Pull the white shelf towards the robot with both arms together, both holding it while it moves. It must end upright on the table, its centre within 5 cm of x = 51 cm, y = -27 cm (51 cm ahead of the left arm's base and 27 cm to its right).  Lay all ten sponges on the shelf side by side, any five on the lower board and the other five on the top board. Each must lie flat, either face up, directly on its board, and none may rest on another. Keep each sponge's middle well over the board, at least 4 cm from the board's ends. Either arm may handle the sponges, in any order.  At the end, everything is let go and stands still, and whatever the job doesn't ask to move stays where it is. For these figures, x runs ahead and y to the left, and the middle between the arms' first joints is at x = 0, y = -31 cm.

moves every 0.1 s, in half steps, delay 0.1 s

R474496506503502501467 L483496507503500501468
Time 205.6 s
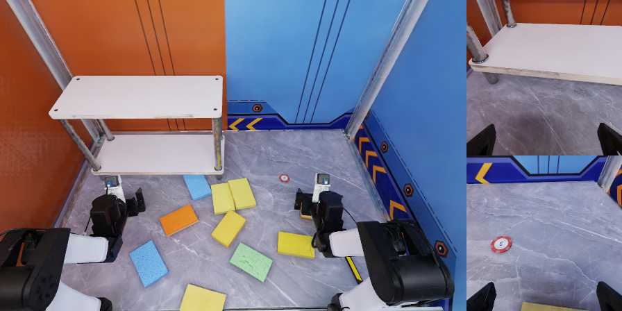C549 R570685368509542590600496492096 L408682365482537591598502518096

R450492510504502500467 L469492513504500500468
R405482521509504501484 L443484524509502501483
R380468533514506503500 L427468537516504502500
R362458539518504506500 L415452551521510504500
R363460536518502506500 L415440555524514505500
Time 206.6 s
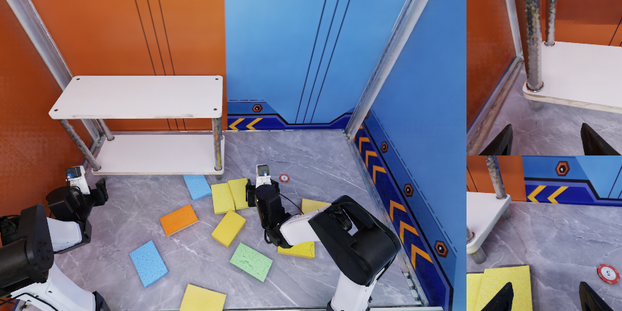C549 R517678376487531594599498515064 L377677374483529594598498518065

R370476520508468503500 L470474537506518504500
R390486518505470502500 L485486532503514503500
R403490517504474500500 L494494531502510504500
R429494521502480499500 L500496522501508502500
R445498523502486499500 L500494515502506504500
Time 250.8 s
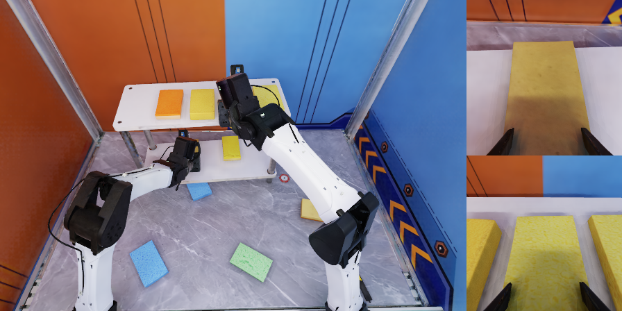C549 R502613393491548587599499510060 L457685404496565576600498506056

R504494498 L491498504
R504494498 L494498502
R504494498
R502496499
R502496499
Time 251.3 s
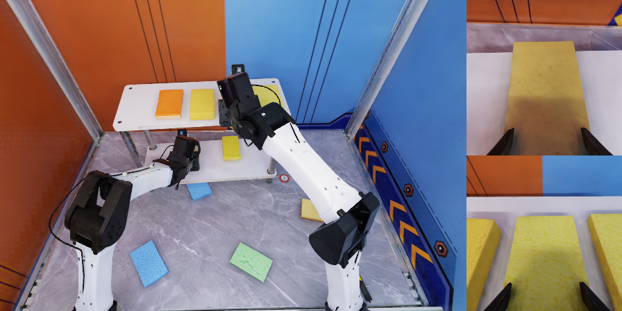C549 R502613393491548587599500510060 L456685405494564576600500508056

R502494499
R502496499
R502496499
R502496499
R502496499
R502496499
R500496500
R500496500
R500496500503500501527 L502500499500500500540
R500496500502500499527 L502498499500500500540
R500494500502500499523 L502498499500500500532
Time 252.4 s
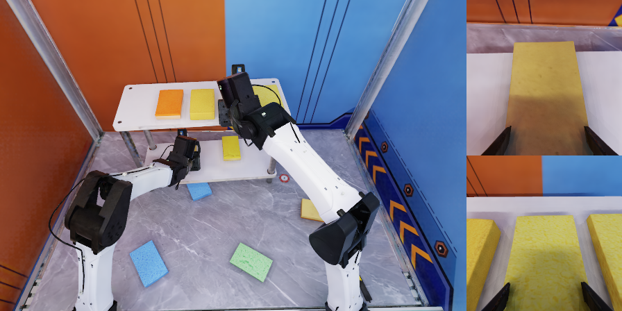C549 R502613393491548587599500510074 L456684405494564576600500508078

R502492499
R502472488509500501500 L502484490506500500500
R503452477516500502500 L501468482513500501500
R512444462516496502500 L501454471520500500500
R518436451517492504500 L502436464526498500500
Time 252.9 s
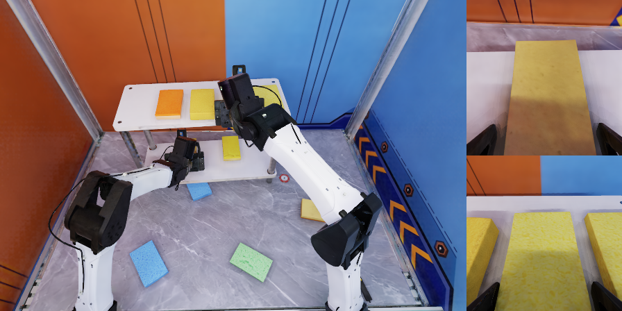C549 R504612392492547588600499510086 L455685403492563577600501510094

R537450428508474503500 L509426449526494500500
R553474408498456501500 L512426436526490500500
R568502389487438495500 L513438408522484500500
R581514383482426493500 L509450388519476499500
R577544385477418488500 L507462373516470497500
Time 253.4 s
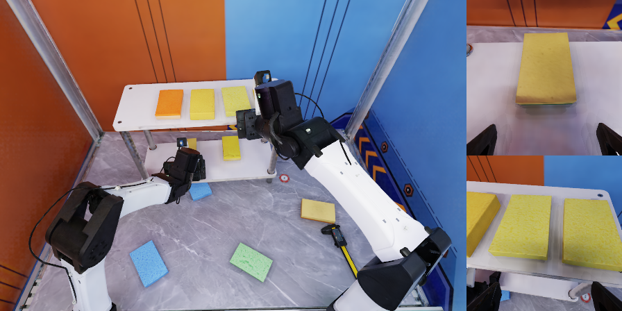C549 R520607374475549583596500529086 L459679388487557581599503513094

R570578384471412482500 L503472368514466496500
R566616399469410478500 L500488372510462498500
R564636410469410478500 L497500375509460501500
R564648425473414481500 L499514400508462503500
R562644435479418485500 L497522421509466507500
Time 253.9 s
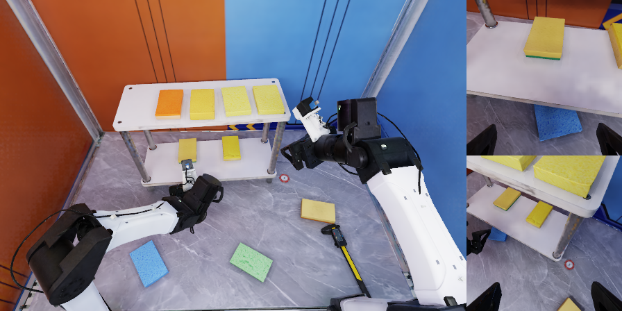C549 R545624360454566560578497563086 L467676365477551583596498528094

R559644449483422490500 L499528457513470510500
R561650464484426494500 L509536485514474513500
R562656472485432495500 L518538512514478513500
R563652475488436498500 L523536525514482512500
R560644477491440499500 L515530531508486508500
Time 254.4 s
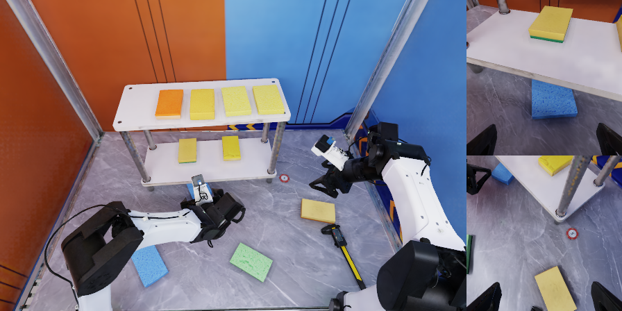C549 R565653357446576536553497585086 L473684363464545582591499540094

R561638479494444500500 L502526532500490504500
R551626476492450501500 L487516525494494502500
R545616477492456501500 L477514523490496502500
R534598477492462501500 L477516512488498503500
R528584479492468501500 L487516501489500505500
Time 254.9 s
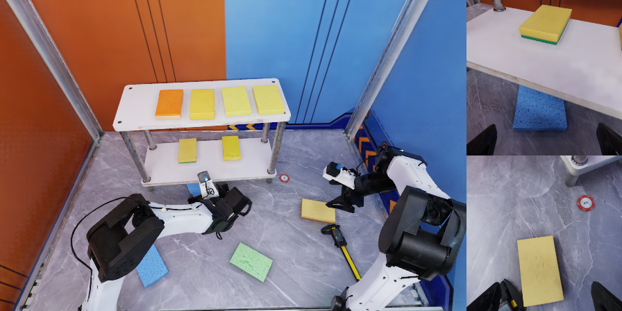C549 R580677357443580521530496595086 L474686370461545581589496545094

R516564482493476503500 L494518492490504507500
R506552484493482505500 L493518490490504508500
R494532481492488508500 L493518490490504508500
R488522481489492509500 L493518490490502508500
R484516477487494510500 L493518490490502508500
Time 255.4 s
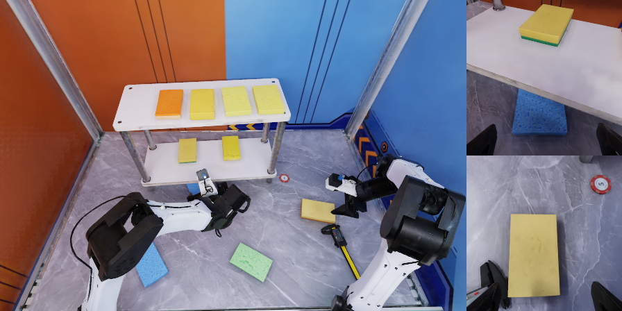C549 R584685357444581519520492598086 L474686370462546580589497545094

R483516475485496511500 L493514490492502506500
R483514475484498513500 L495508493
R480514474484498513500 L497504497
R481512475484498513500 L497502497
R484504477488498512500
